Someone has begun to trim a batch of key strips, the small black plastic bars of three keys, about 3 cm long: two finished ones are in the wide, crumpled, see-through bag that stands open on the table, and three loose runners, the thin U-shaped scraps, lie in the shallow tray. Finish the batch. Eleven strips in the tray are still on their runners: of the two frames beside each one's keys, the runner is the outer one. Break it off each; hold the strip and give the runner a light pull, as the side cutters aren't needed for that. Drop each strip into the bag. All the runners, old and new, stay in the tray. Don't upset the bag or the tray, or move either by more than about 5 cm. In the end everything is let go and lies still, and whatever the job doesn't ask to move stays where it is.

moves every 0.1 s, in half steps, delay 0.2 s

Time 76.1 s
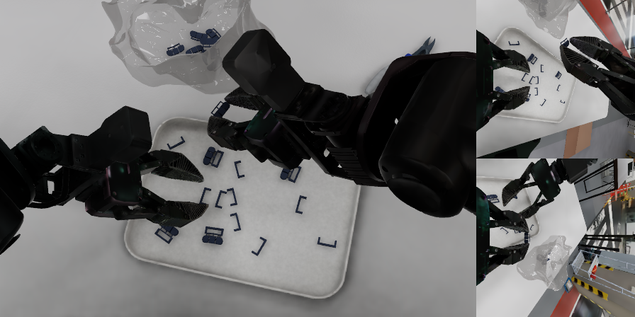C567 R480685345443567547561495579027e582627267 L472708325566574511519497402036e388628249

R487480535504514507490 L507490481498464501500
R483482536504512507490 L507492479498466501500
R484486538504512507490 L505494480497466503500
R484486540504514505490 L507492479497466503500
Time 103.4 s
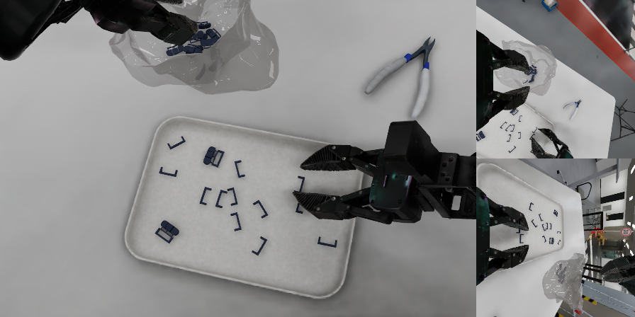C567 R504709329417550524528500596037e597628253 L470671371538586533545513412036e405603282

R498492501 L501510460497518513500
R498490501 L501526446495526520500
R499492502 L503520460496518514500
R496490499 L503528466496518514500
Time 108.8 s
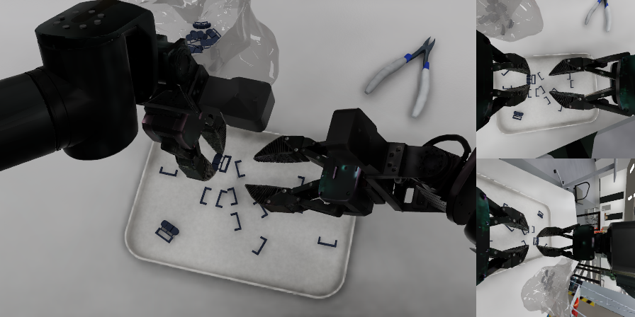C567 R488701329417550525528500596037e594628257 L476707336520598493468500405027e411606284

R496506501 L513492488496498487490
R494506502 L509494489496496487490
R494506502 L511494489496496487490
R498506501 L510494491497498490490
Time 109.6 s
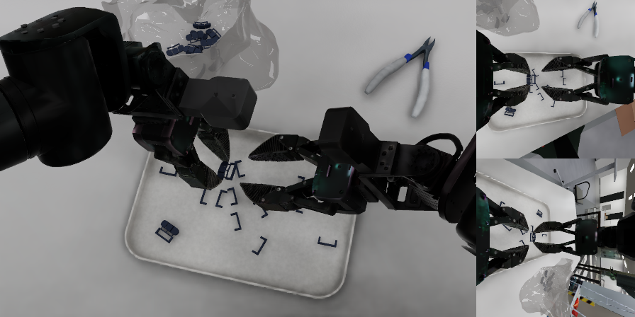C567 R486702330417550525529500596037e592628258 L478706332532594491471500404027e406608281

hold
hold
hold
hold
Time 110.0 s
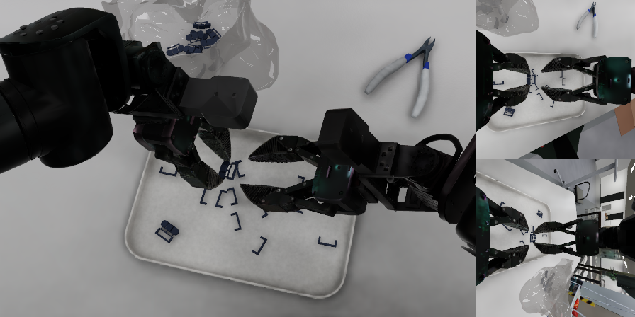C567 R486702330417550525528500596037e592629258 L479706332533594490471500404027e406609280

hold
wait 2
R491504505
R483508507
R479508508
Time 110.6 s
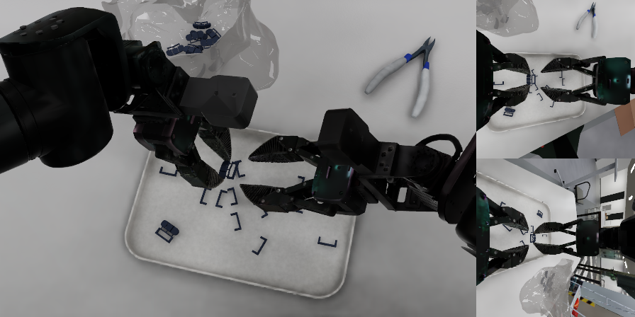C567 R486702330417550525528500596037e592629258 L479706332533594491471500404027e406609280

R483506507
R487506506
R491504505
R497502503500500500477
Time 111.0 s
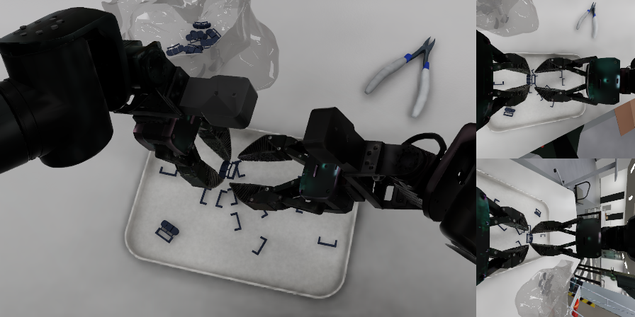C567 R483703331417550524528500596037e589630259 L479706332533594491471500404027e406609280

R499502502500500500477
R501502502500500500482
R498500501500500500491
R504498499500500500491
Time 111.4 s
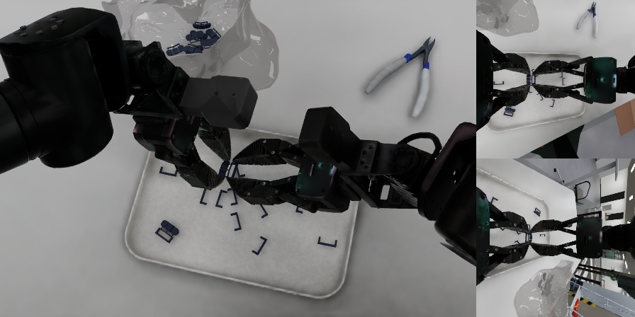C567 R482704331417550525528500596024e588630259 L479706332532594490471500404027e406609280

R508496498500500500490
R515494496
R519492495
R518496497 L496484507501488498490
R512498499 L497466511502478493490
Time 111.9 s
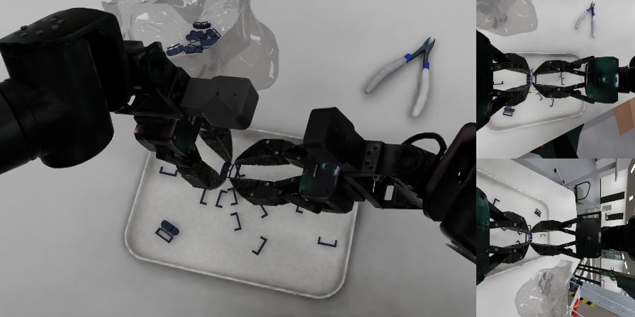C567 R483703331417550525528500596024e589630259 L479706332533594490471500404027e405609280

R510500499 L498448521503474489490
R510500499 L497440532505472488490
R508502500 L497458526504482493490
R511502501 L498460530504480493490
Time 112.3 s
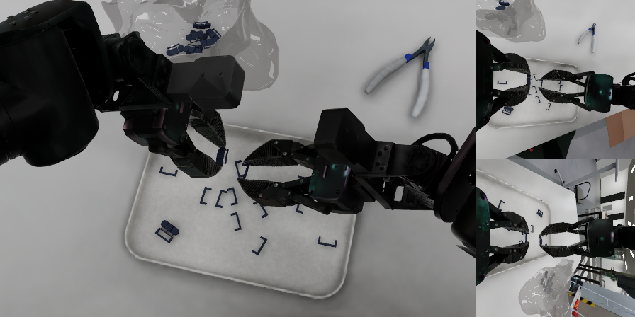C567 R486703330417551524528500596024e591629258 L478700335537593496484502401027e402607278

R513504501 L497452540504472491490
R511504501 L494462531502480493490
R511506501 L497464532504482493490
R511508501 L494458545504474491490
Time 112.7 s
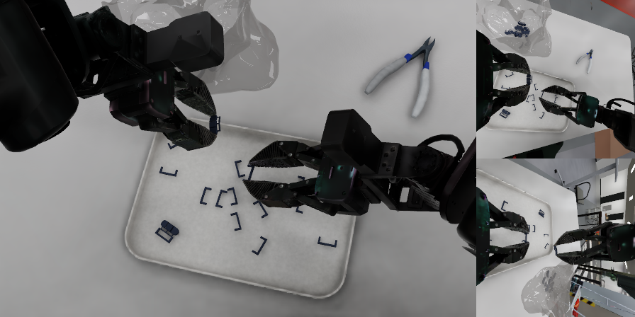C567 R487703330417550524528500596024e592629258 L477691342542590507503506400027e398606277

R511508501 L495466535502480493490
R508508500 L492472540504480491490
R508510500 L491468550503472489490
R506510500 L489476541502478493490
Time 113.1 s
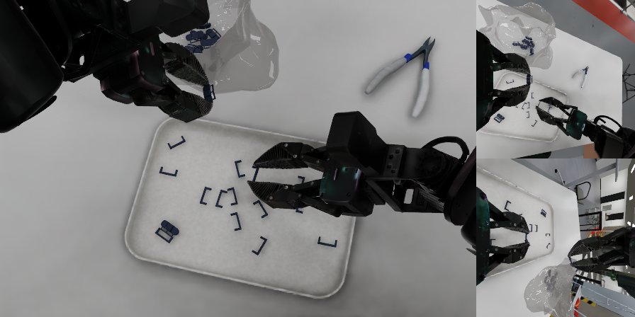C567 R489705330417550524528500596024e592629257 L476683350545588515518508402027e397605276

R504510499 L495480543504480493490
R504512499 L493484556504474491490
R504510499 L493488541502480493490
R504512499 L493496543502480491490e517524501
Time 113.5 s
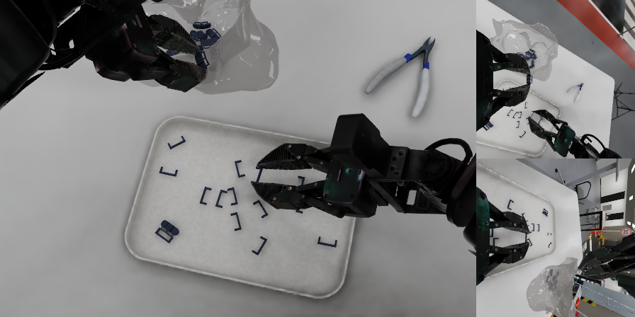C567 R490706330417550525528500596024e592630257 L473678361547584527537509408027e398606276

R502512499 L491502558503472489490e524530504
R501512498 L491504542502480491490
R499510498 L491510536500482492490
R499510498 L491516542502478491490
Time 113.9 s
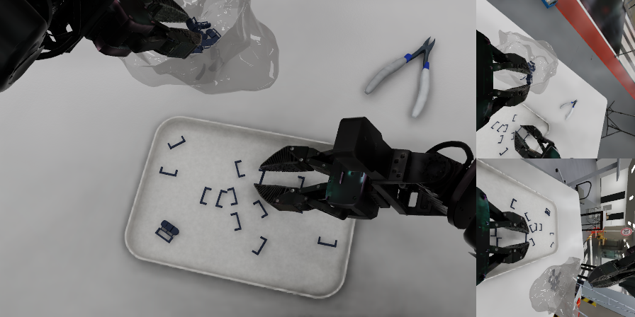C567 R491708330417550525528500596024e591631257 L471677371546581537551509415027e401609277

R501510498 L492518540502480493490
R501506498 L498512521501490496490
R500506500 L498510515501492496490
R500506500 L496514516503490495490
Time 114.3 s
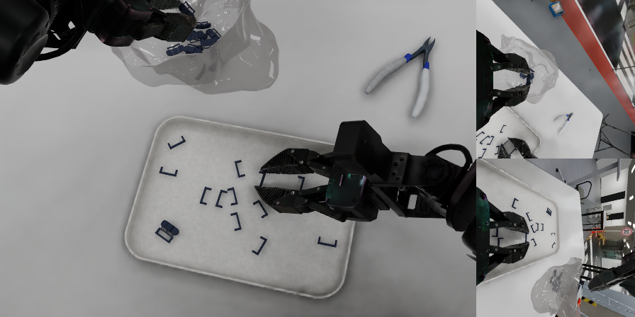C567 R491710330417551525529500596024e590631256 L468680379544578545564508423027e405613278

R499506498 L496518514500490494490
R499504498 L499516511499492496490
R499504498 L499510511501492498490
L502508508501494496490
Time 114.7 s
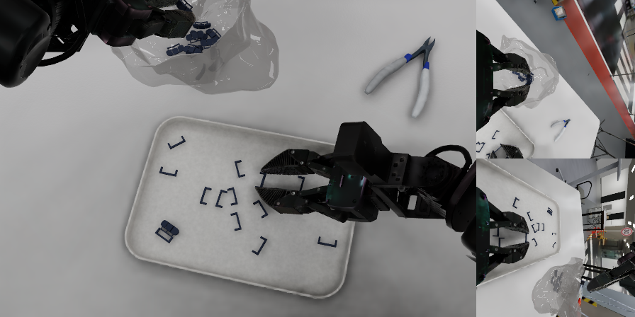C567 R491711330417551525529500596024e590632256 L467682382543576549569507428027e406615277

R499504498 L500512508501494496490
R499504498 L498510509501494496490
L502508506
L501504504
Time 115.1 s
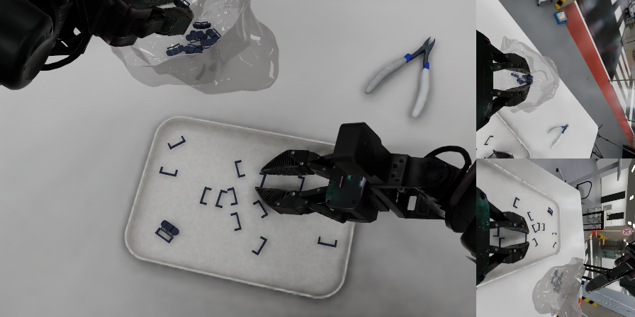C567 R491712330417550525529500596024e589632256 L466684385542575551572507431027e408616277

L504500501
L504498499
L504498499
L504498499
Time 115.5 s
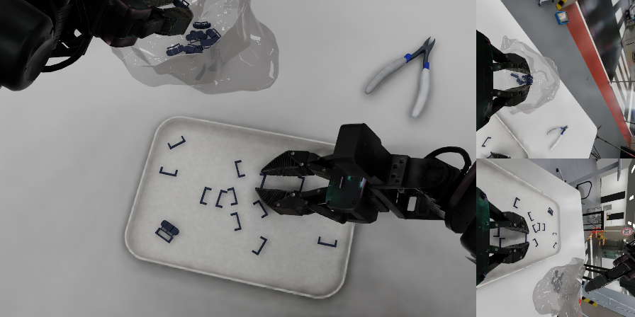C567 R491712330417550525528500596024e589632256 L466685385542574552573506432027e408617277

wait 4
R500498500500500500514 L500500500500498500514
R500498500500500500514 L500498500500498500510
R500496500500502500511 L500492494501510504508
R501496498500504500505 L501486489504520507500
R499494496500506500500 L495474489509528510500
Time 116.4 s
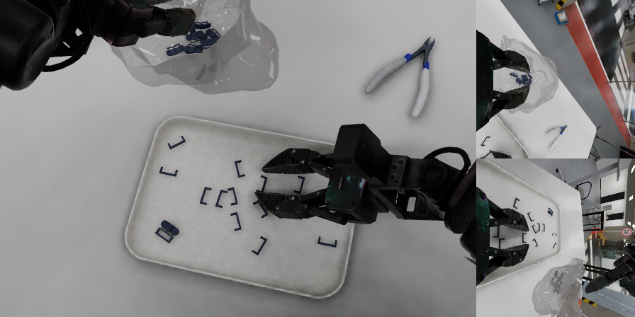C567 R491712330417550524528500596032e589632256 L466684385542574552574506432035e408617277

R499494496 L495468483510532512500
R499490496501504502500 L495466481508534514500
R501490498501506502500 L498466478510534514500
R501492496498506501500 L495468474510534514500
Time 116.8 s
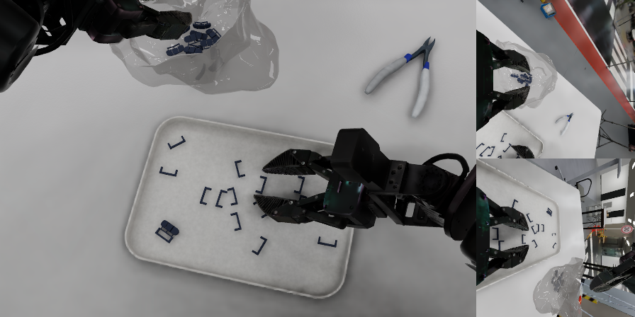C567 R491711329418550527531500595037e591632255 L467679381548575545555514418036e403612277

R499492496498506501500 L494474471508534512500
R499490498 L496476470510534512500
R499492496500504500500 L493480467510534512500
R499490496500508500500 L494488462508534512500
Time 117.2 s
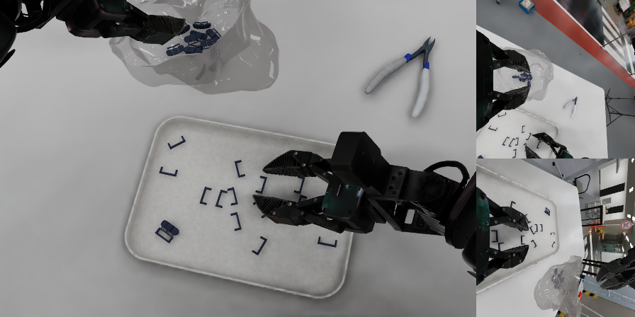C567 R490709328419550530535500594037e593631254 L467673376552577537531523408036e398607276

R498490492500506500500 L493494460510532512500
R499490488500506500500 L493500460510534512500
R499490488500508500500 L491506459508534512500
R496492487500506500500 L491508461508532512500
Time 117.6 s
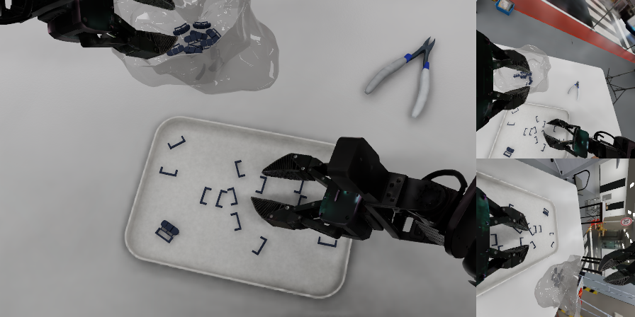C567 R490708327420550534539500592037e595631252 L466670367554579528504531405036e393604273

R496492487500506500500 L491510461510532512500
R499492488501508502500 L494512462509534510500
R498490486499508502500 L493514460507534510500
R498490486498506501500 L490518465508532512500
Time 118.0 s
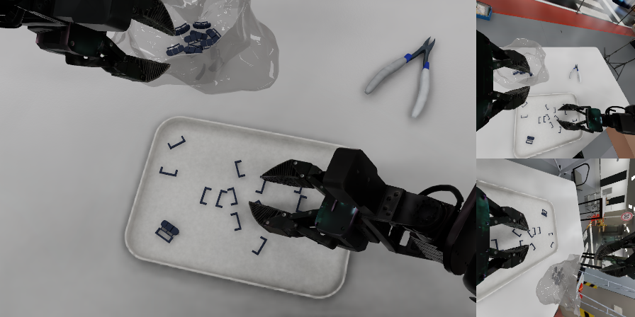C567 R490707325422550538544500590037e597631250 L465672359553582520477536410036e390603271

R496490487500506500500 L490518465508532512500e499508496
R497490488500508500500 L492518465508534512500e499510496
R496492485500508500500 L497518466509534510500
R496492487500506500500 L497520468509532510500
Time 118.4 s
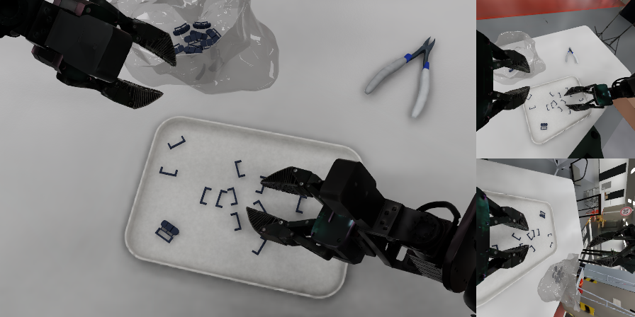C567 R489705323424550541548500588037e598630248 L464675352550586512455538419036e390603271

R498494484498506501500 L494524464507532510500
R498494486500508500500 L495522466507534510500
R496494485500508500500 L495522468508534512500
R496494485500506500500 L495522468510534512500
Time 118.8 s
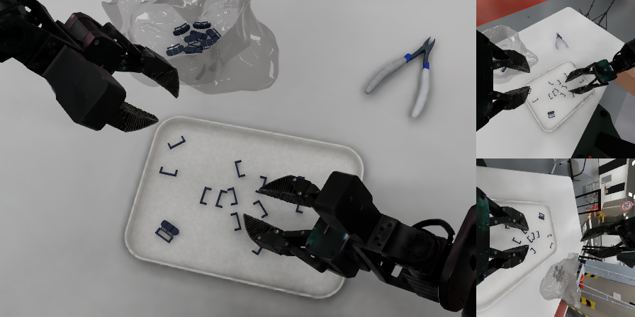C567 R489704320427550546553500585037e600631246 L463679343545589504431538438036e390604271

R498494484500506500500 L497520466509534510500
R498494484500506500500 L497520468507532510500
R497494482498506501500 L500522469507534510500
R498496484498508501500 L499522467509534510500
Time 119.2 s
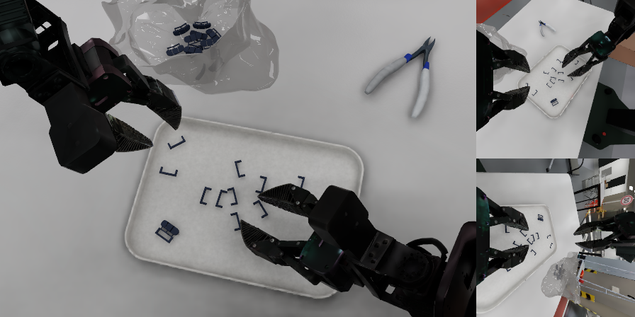C567 R488703317429550550557499582037e600631244 L462684336537593499414534461036e392603272

R498496484500508500500e501508481 L497522468509534510500
R496494485500506500500 L499520465507534510500
R496492485499506502500 L501522466507534510500
R496492487501506502500 L503524466507536509500
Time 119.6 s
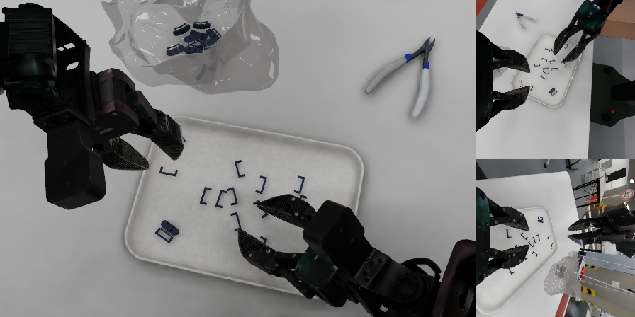C567 R487702314432550553561500579037e601632242 L461689329528596497405527486036e393603273

R498494486500508500500 L501524466507536509500
R496494485500508500500 L500526471509534510500
R495496483498506501500 L502528470509534510500e511516503
R495496481498506501500 L504532470507534510500
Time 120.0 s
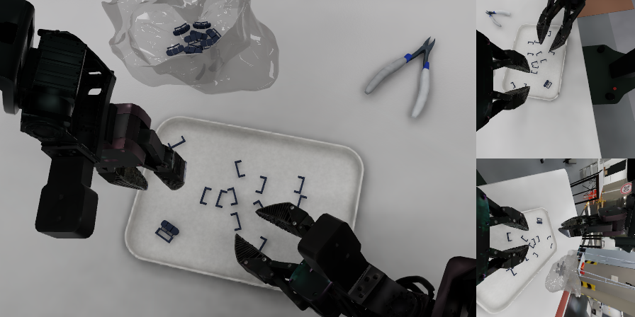C567 R487700311435550557565500576037e601633240 L460694322519598497403519512036e395604275

R495494483500506500500 L507534473507534509500
R494498487 L508518483503520503500
R495498489500502500500 L504518486501518504500
R497496490500504500500 L501524489504522507500
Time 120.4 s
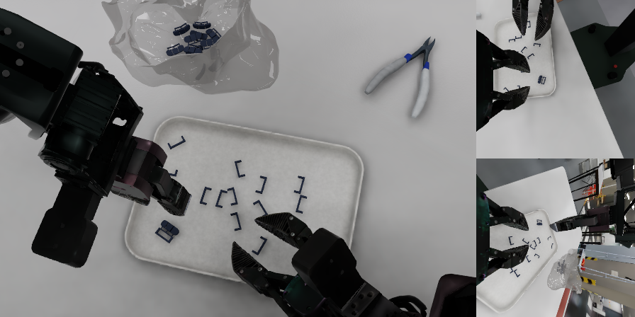C567 R486700308437550559569500573037e601634238 L460700318511599499407510536036e398606276

R495496489498504501500 L503524487504520507500
R496498493 L503514489501512502500
R496498495 L504512493501510502500
R499498496500502500500 L503514497501512504500
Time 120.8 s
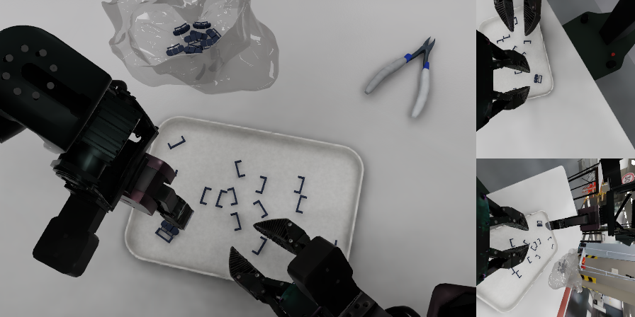C567 R486699307439550561570500571037e600635237 L459704316506600501412505548036e400608277

R498498494500504500500 L504516493501512502500
R498498492 L501516496503512503500
R498498492 L500516494501512504500
R498498494500502500500 L506514490501510502500
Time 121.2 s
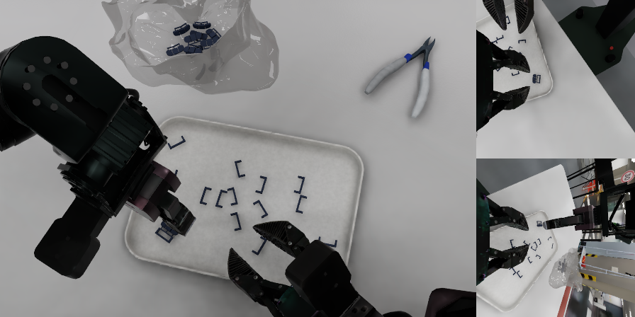C567 R486699306440550562572500570037e600635237 L459707316504600502416502555036e402608278

L503508495
L503504495
hold
hold
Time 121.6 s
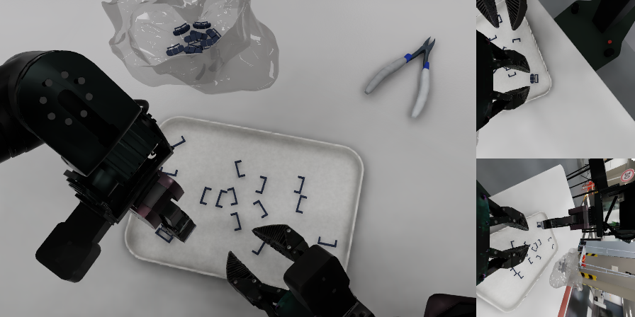C567 R485699305440550562572500569037e600635236 L459709315502600503419500559036e403609278

R498500501 L503512497
R497500503 L503524497
R497500505 L503528495
R500502506 L501524496
R500502506 L501518498
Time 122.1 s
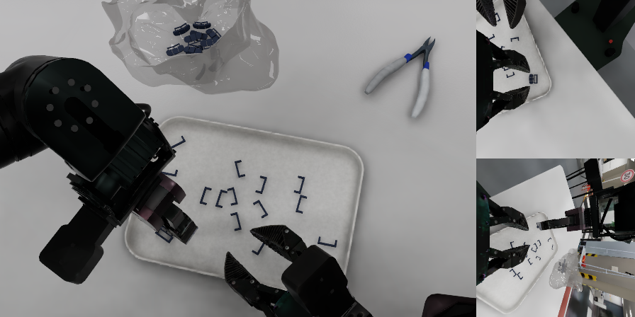C567 R485699305440550562572500569037e600636236 L460712315502600503420500560036e403610278

R498502507 L501514498
R497502505 L501508498499500498480
R497502505 L501506498499500498480
R498500507 L500504500500498500484
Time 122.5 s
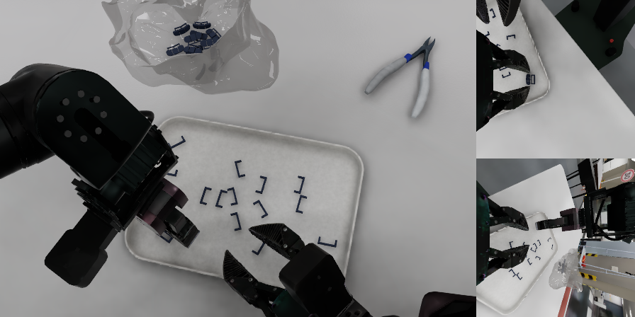C567 R484699306440550562572500569037e599636237 L460715315502600503420500560035e404612278

R498500507 L499506496498498501490
R498500507 L499492496498500501490
R498502507 L499478496498500501490
R498502507 L500476500498490499490
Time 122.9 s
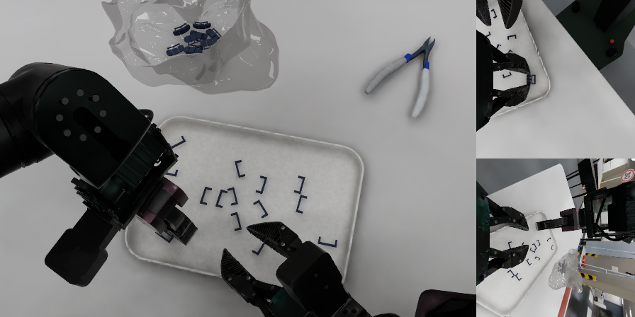C567 R484699306440550562572500569037e598636237 L460714315503600503419500559027e404611278

R498502507 L502484506496478499490
R498500507 L504490507492470500490
R498500507 L508492506489466499490
R498500509 L510492507491466498490
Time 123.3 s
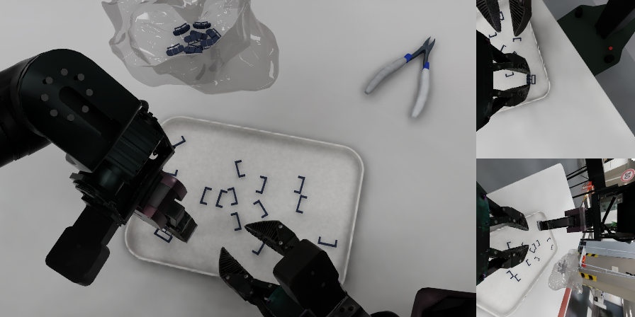C567 R483700307440550562572500569037e598637237 L460711314502600499414502551027e404611278

R496502509 L508494508492466500490
R496502509 L512494505489464499490
R496502509 L510496506489464499490
R494502510 L510496506489466499490
